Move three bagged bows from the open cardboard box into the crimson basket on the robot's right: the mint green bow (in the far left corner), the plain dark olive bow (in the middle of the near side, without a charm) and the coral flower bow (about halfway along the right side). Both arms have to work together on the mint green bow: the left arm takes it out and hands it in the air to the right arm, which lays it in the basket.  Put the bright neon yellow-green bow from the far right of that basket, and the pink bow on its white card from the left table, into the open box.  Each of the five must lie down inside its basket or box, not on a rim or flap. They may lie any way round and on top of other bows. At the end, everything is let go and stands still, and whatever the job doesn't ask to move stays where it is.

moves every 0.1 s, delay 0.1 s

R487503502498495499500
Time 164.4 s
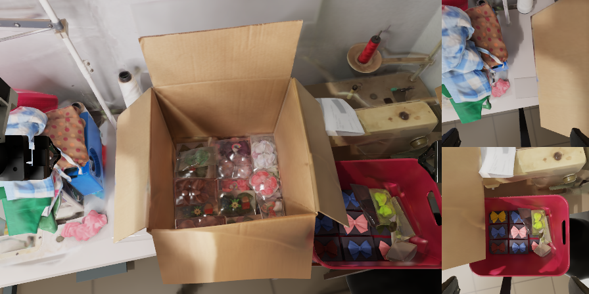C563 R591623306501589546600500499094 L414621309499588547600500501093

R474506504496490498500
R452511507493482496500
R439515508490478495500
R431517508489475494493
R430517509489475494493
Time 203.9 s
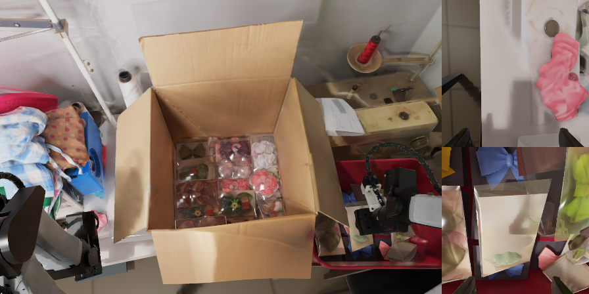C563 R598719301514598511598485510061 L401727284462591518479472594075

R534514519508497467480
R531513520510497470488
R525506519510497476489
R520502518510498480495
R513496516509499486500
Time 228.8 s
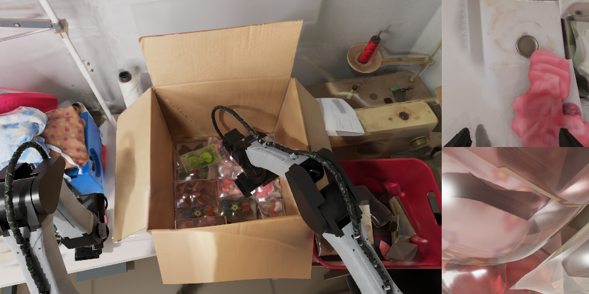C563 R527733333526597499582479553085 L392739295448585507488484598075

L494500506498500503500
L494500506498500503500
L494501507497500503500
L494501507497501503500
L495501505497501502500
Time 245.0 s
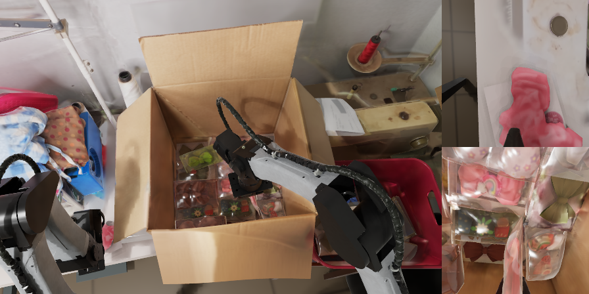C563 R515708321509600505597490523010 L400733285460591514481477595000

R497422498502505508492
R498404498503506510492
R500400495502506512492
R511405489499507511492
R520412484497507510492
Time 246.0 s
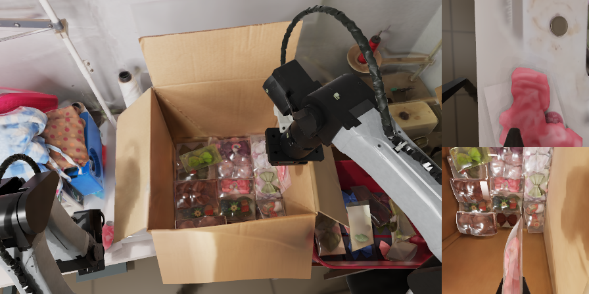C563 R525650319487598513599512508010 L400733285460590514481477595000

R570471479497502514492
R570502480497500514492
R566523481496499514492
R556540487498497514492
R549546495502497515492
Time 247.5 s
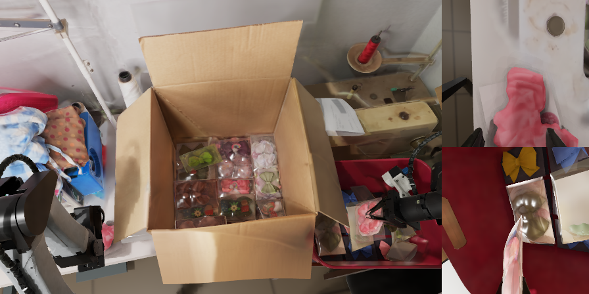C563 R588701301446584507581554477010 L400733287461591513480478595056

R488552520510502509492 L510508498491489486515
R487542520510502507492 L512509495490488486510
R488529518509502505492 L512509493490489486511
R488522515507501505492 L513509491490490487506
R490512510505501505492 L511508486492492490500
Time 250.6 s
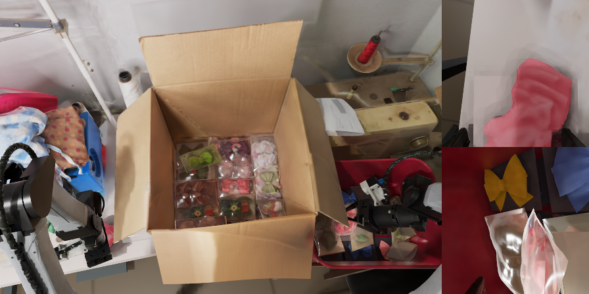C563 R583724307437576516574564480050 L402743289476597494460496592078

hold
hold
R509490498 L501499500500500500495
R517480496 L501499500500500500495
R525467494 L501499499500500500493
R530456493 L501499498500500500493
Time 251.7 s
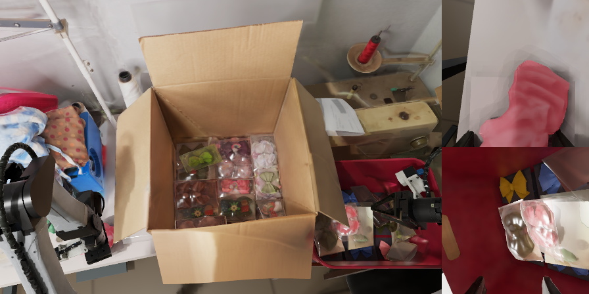C563 R598701306440577519575563481050 L402743289476597494459496591063

R501466486496498502500 L500500501500501500493
R499479488497499502500 L500500501500501500493
R498486492 L500500501500501500495
R499491495 L500500501500501500495
R500493498 L500500501500501500506
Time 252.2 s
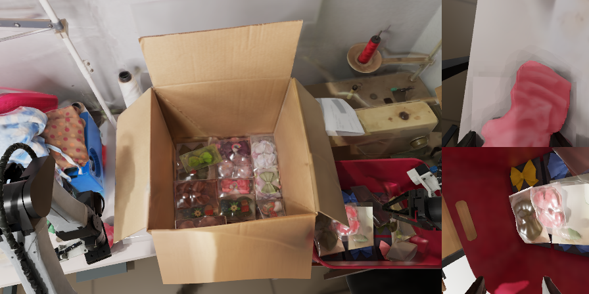C563 R598692303437576516573565480050 L402743289477597494459496591060

R501493499
R501493499
R501494500
R501496500
hold
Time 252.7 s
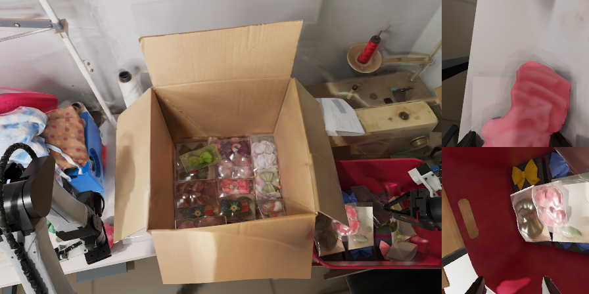C563 R598691302438577516574564480050 L402743289477597494459496591060

hold
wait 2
L501490498
L503480496501500499500
L507469490502499498500
L511463488504497497500
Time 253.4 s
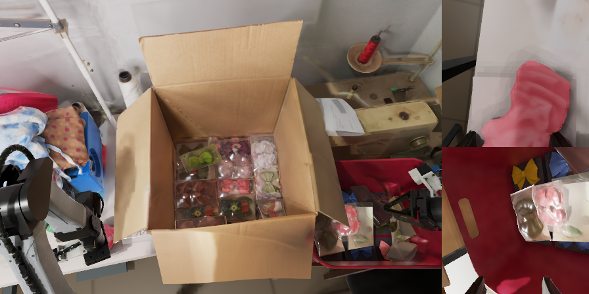C563 R598691302438577516574564480050 L403739288477597494460496592060

L514462484504496496500
L516462481503495494500
L515461480501493492500
L514459480500491490500
L514457479497491488500
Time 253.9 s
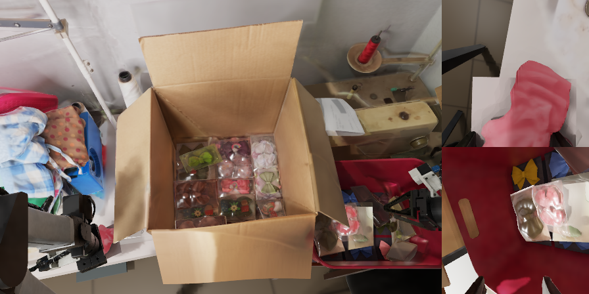C563 R598691302438577516574564480050 L408723283484599501459492591060

L513456475495491486500
L513453472493493483500
L512450475492495481500
L512444479493500481500
L514441480494504481500
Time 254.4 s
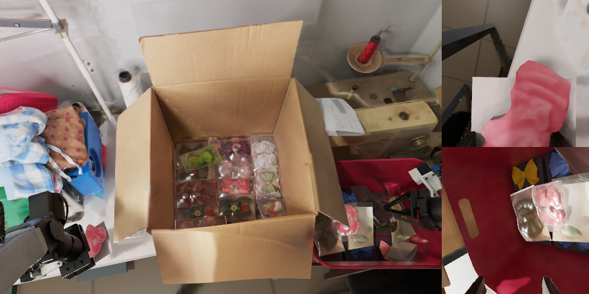C563 R598690302438577516574564480050 L410704279500600501451499587060

L516435483497511483500
L517430485500517485500
L522429494504528490500
L527430500507536495500
L536434508509542498500
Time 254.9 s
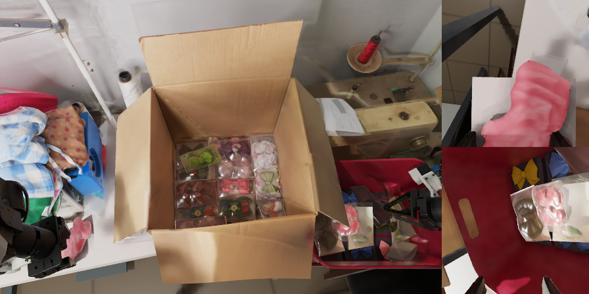C563 R598690302438577516574564480050 L413677278514599504469501595060

L541437513510543500500
L544440519512542502500
L545442524513541503500
L547446529514540503500
L548451533514539504500
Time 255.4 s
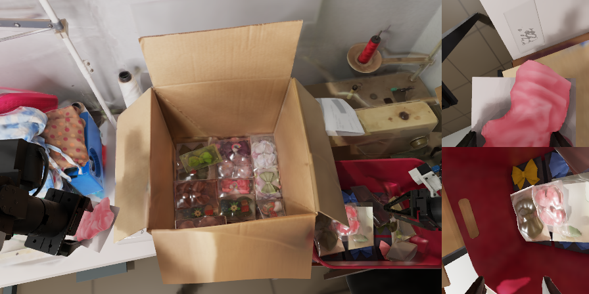C563 R598690302438577516574564480050 L431652287517598512530483594060

L551458536515538504500
L553462538516539505500
L554471541517539505500
L555479544518539506500
L557494547518540505500
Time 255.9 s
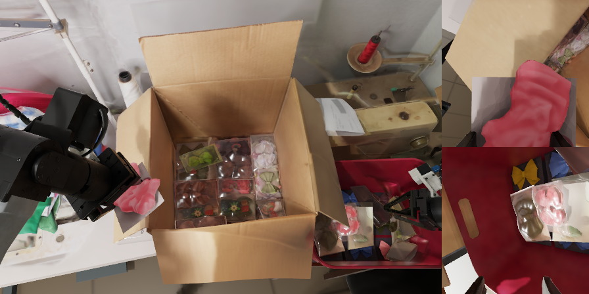C563 R598690302438577516574564480050 L455637298522596516576473559060

L560504551520541504500
L560521553520542503500
L561531555520543502500
L558542554520543500500
L557551551520543498500
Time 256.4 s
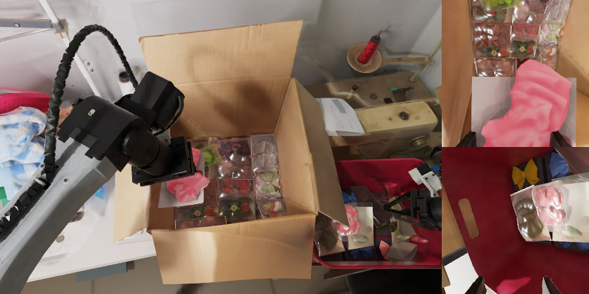C563 R598690302438577516574564480050 L477646311525596514596474506060

L554559544519543497500
L554563539519543496500
L553565533519543495500
L552567529519543493500
L549568525519543493500
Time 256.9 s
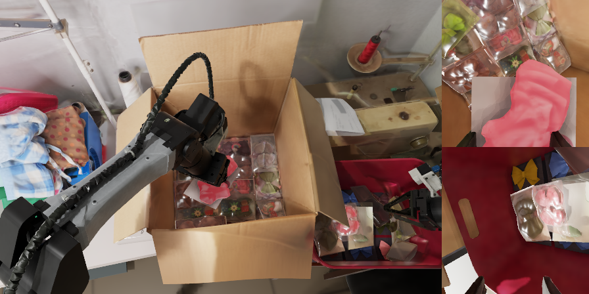C563 R598690302438577516574564480050 L492675320529595509586478453060

L548570522519543492500
L545571519519544491500
L542573516519545491500
L535567514519542491500
L529562513518539491500
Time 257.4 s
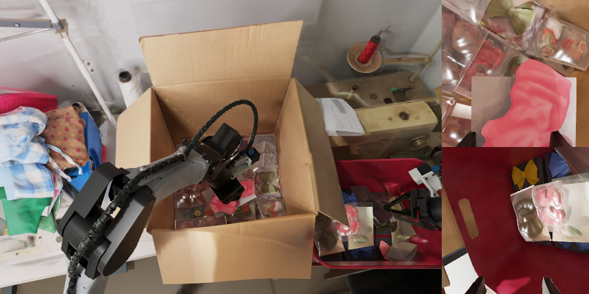C563 R598691302438577516574564480050 L504707322534594501548484414060

L523549513515528491500
L520540514512518491500
L518528514509510491500
L517520514507505492500
L515511513506502493500
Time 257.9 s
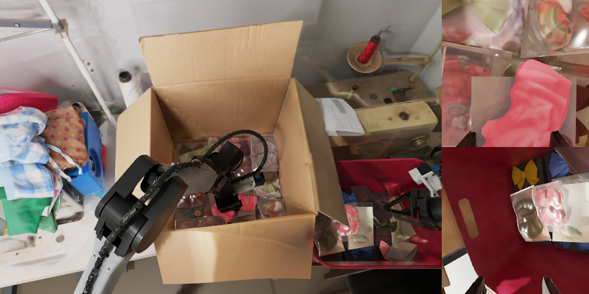C563 R598691302438577516574564480050 L507727321537593499520491402060

L514504512505501493500
L513499511504500493518
L513498510504500494518
L512499509503500495512
L511499508503500495500
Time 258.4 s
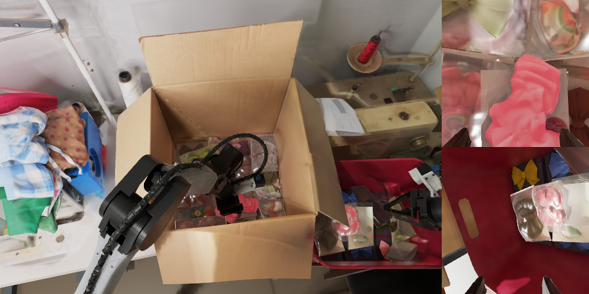C563 R598691302438577516574564480050 L507729322538592500518493402076

L509500507502499495500
L507500505501499497500
L504500504
L502500502
hold
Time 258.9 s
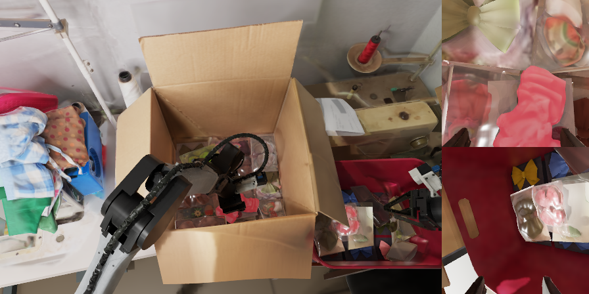C563 R598691302438577516574564480050 L510729324542591503517495402077

hold
hold
L496487499
L492474499
L487452498
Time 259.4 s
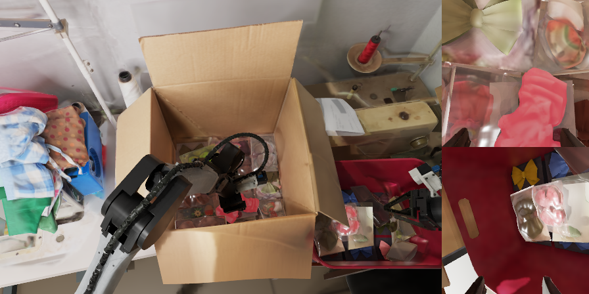C563 R598691302438577516574564480050 L510729324542591502518494402077

L484430499
L482415502
L479413502
L477428497
L478441493498502502500
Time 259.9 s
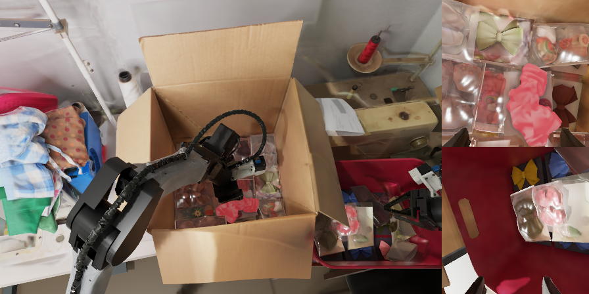C563 R598691302438577516574564480050 L506705326544590505520495402077

L483455493498502502500
L486463493499502501500
L490472495
L492478496
L494481499
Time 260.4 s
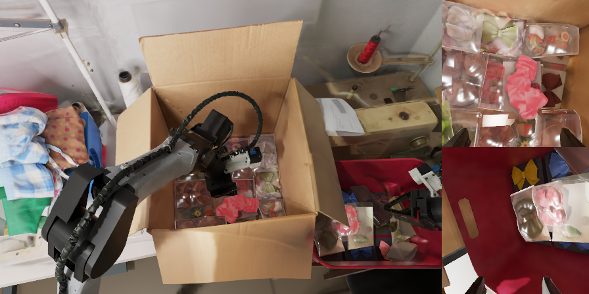C563 R598691302438577516574564480050 L502695324542591502520493402077

L496482500
L496481501503502499500
L497481502503502499500
L497483502503501499500
L499489502
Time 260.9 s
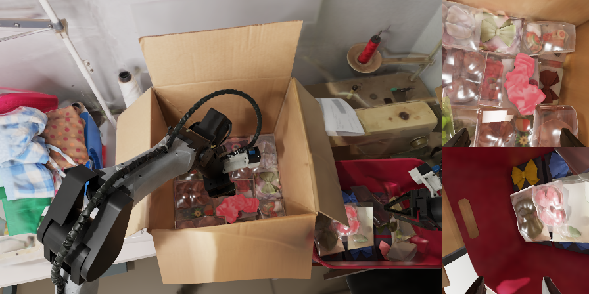C563 R598691302438577516574564480050 L501692324542591502519493402077

L499496501
hold
L500503500
L500502500
L500502500
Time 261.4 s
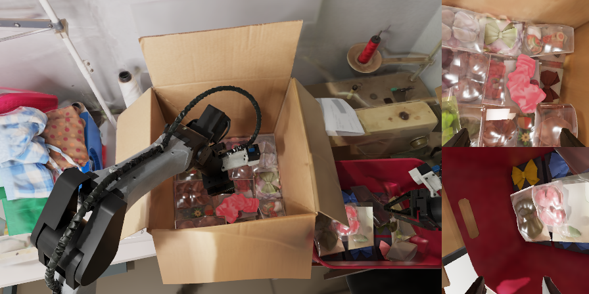C563 R598691302438577516574564480050 L501689324543590503518494402077

L500502500
L500502500
L500502500
L500502500
L500502500
